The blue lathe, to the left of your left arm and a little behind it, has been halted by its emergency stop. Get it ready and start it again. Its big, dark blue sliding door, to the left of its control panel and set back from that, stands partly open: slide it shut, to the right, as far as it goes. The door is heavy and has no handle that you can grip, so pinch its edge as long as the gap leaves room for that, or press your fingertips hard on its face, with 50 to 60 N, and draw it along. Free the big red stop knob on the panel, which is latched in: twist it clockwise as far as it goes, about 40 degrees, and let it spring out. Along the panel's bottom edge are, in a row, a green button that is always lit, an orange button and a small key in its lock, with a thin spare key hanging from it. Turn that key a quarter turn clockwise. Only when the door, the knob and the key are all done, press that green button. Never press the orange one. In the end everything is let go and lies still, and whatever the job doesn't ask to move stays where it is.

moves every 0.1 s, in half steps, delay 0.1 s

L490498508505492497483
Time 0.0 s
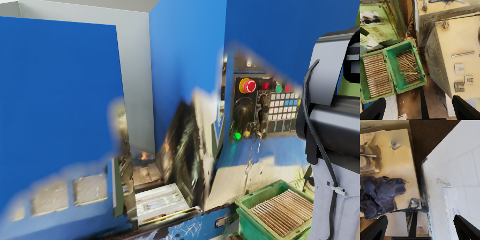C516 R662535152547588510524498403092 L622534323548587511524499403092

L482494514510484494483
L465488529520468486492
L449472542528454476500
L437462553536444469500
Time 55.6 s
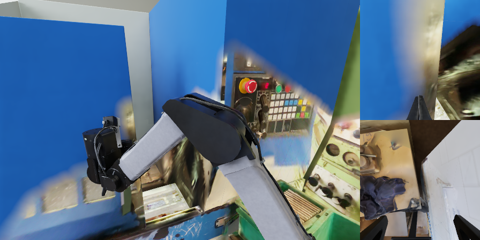C516 R662535152547588510524498403092 L452563390499504600599488501000

L482434508513506525500
L485454529510506519500
L492478527506506512500
L494502517
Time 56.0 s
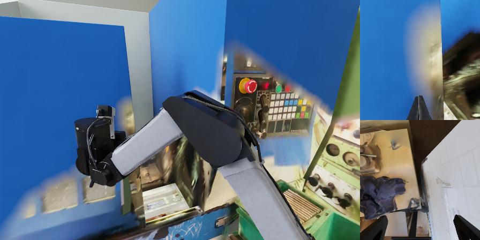C516 R662535152547588510524498403092 L448553389500498600600499500000

L501514515
L501512513
L501510513
L503508513
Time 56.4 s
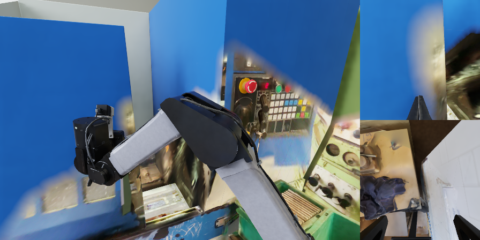C516 R662535152547588510524498403092 L447554390500498600600500500000

L504500509
L505494507
L502494502
hold
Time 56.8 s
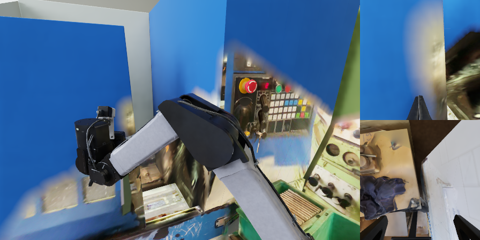C516 R662535152547588510524498403092 L447554391502498600600500498000

hold
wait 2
L497504505497500495500
L494510509496500491500
L493510513496500491500
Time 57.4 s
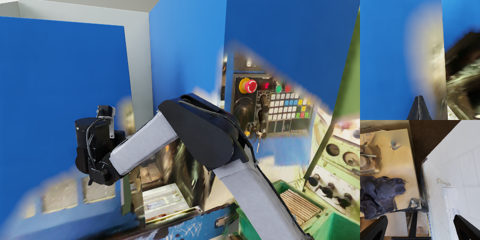C516 R662535152547588510524498403092 L447554391502498600600501498000

L495516513494500490500
L494522519494498488500
L492526525494494488500
L495544548491488484500
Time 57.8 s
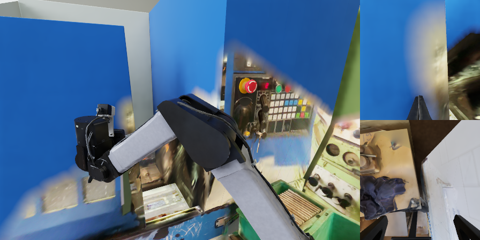C516 R662535152547588510524498403092 L447554393503498600600500497000

L499562576488482479500
L520582609485484474500
L541604643480484469500
L564610660478490468500
L588618680477496468500
L599620685477500468500
L612620692475506466500
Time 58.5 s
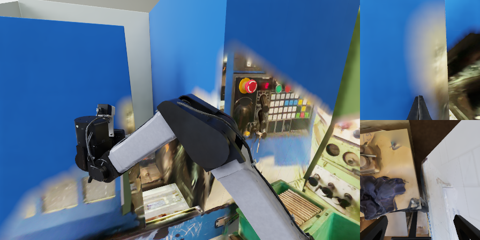C516 R662535152547588510524498403092 L447554393502498600600500498000

L618620693475512466500
L626618695475516466500
L630618696475516466500
L635618697475518466500
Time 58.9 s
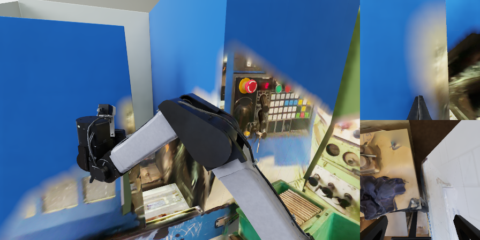C516 R662535152547588510524498403092 L447554393501498600600500499000

L637618698475520466500
L500500500500500500500
L500500500500500500500
L487500495
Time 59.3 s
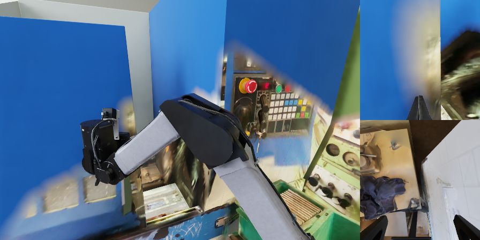C516 R662535152547588510524498403092 L451556394505499600600496495000

L489510495498494498500
L489512495498494498500
L491512496498494498500
L504510484498494498500
L515510471498492498500
L521510472498492498500
L523496479500492502500
